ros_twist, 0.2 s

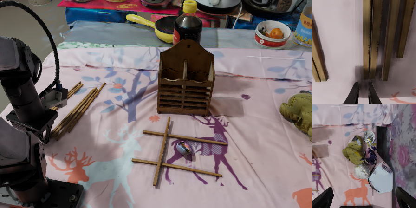R 278 -354 297, 43 0 -90, 1 -100 0, 93. L 139 365 13, 0 0 -100, -22 -98 0, 17. Camera -238 1 554, 71 14 -69, 19 -98 0

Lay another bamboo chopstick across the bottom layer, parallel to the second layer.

right_twist: {linear: {x: 0.000, y: 0.000, z: 0.000}, angular: {x: 0.00, y: 0.00, z: 0.00}}
right_gripper: {position: 0.093}
left_twist: {linear: {x: 0.022, y: -0.006, z: 0.000}, angular: {x: -0.01, y: -0.01, z: 0.00}}
left_gripper: {position: 0.017}
